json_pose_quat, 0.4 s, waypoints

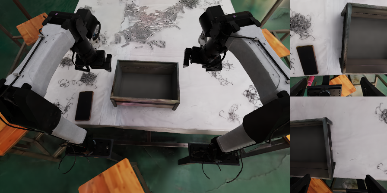R 313 -179 226, 21 11 -97, -8 -99 -13, 94. L 290 228 220, 11 -4 -99, 1 -100 4, 92. Camera -83 -5 728, 45 5 -89, 6 -100 -3
{"right": {"position": [0.313, -0.179, 0.226], "rotation": [0.060, -0.992, 0.048, -0.103], "gripper": 0.094}, "left": {"position": [0.290, 0.228, 0.220], "rotation": [0.019, 0.998, 0.004, 0.057], "gripper": 0.092}}

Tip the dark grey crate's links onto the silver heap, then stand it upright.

{"right": {"position": [0.297, -0.180, 0.231], "rotation": [0.052, -0.994, 0.007, -0.093], "gripper": 0.095}, "left": {"position": [0.298, 0.231, 0.229], "rotation": [0.016, 0.996, 0.003, 0.088], "gripper": 0.095}}
